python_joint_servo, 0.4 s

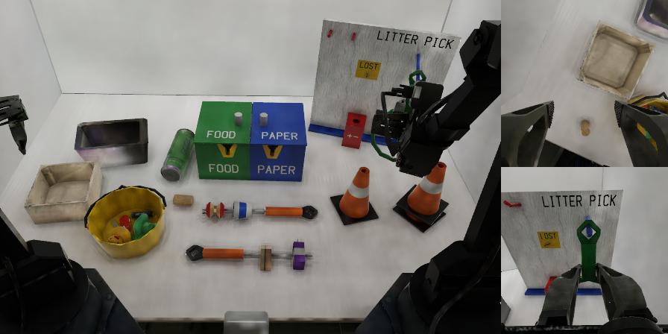R joints -2 13 56 17 -66 -6, 441 -348 205, 96 -28 -8, -28 -96 0, 22. L joints 34 -7 31 -3 59 6, 272 467 211, 13 6 -99, 47 -88 1, 66. Camera -257 -6 697, 72 1 -70, 1 -100 0
right.servo_j([-0.029, 0.226, 0.975, 0.301, -1.159, -0.106])
right.gripper.move(0.022)
left.servo_j([0.594, -0.129, 0.541, -0.046, 1.022, 0.105])
left.gripper.move(0.066)

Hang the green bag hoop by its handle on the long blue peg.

right.servo_j([-0.053, 0.308, 0.897, 0.267, -1.220, -0.090])
right.gripper.move(0.000)
